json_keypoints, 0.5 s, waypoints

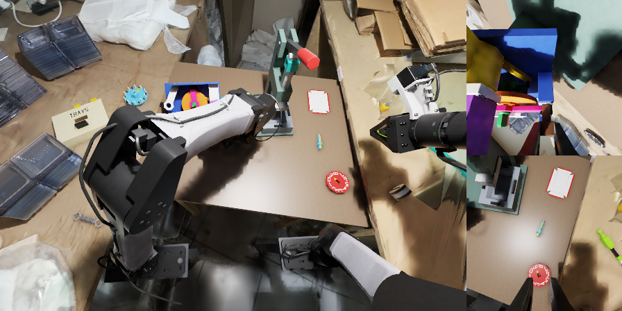R 242 -332 227, 51 9 -85, 18 -98 0, 19. L 362 76 106, 54 62 -57, -72 -1 -69, 15. Camera 32 10 599, 41 -4 -91, -6 -100 1
{"right": {"points": [180.2, -343.1, 329.0, 238.2, -313.0, 226.5, 245.2, -351.6, 226.6]}, "left": {"points": [297.3, 1.6, 174.3, 349.1, 76.0, 93.8, 374.3, 76.5, 118.0]}}

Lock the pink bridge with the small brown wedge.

{"right": {"points": [180.2, -343.2, 328.9, 238.5, -313.0, 226.5, 245.5, -351.7, 226.7]}, "left": {"points": [301.5, 0.9, 171.6, 359.3, 75.3, 96.7, 373.6, 75.6, 110.7]}}
